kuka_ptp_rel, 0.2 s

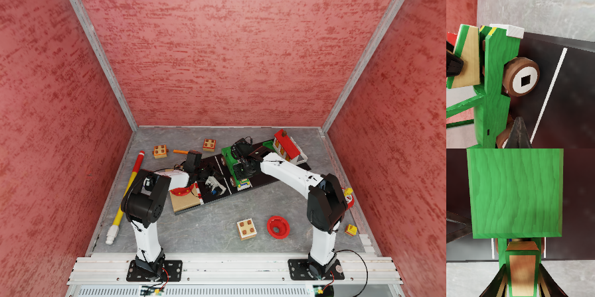R joints 39 111 92 -51 7 18, 362 -40 110, 34 11 -93, 33 -94 1, 31. L joints -19 109 57 7 42 113, 379 49 60, 26 -81 -53, -36 43 -83, 0. Camera -119 58 886, 63 -1 -78, -1 -100 1

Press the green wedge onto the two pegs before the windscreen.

R: PTP_REL {A1 0.35, A2 0.82, A3 -0.72, A4 1.50, A5 0.13, A6 0.32}
R: GRIP(0.0)
